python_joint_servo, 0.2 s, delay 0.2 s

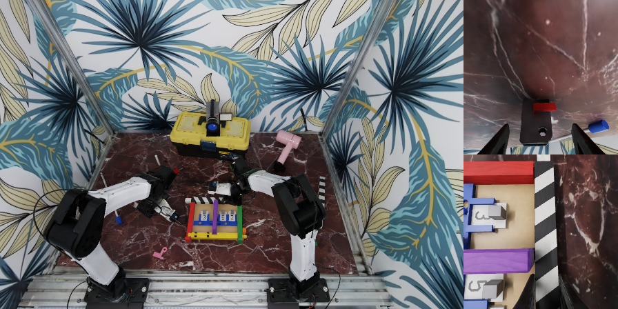R joints 28 113 69 -26 -28 -58, 330 -42 29, 3 55 -84, 100 -1 2, 22. L joints -23 98 57 -46 -22 97, 293 248 41, 17 34 -93, -86 50 2, 63. Camera -109 -63 898, 62 -1 -79, 0 -100 2
right.servo_j([0.481, 1.978, 1.202, -0.460, -0.480, -1.006])
right.gripper.move(0.022)
left.servo_j([-0.401, 1.716, 0.998, -0.808, -0.391, 1.695])
left.gripper.move(0.063)

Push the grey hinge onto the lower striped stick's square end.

right.gripper.move(0.009)
left.servo_j([-0.382, 1.742, 0.971, -0.726, -0.388, 1.721])
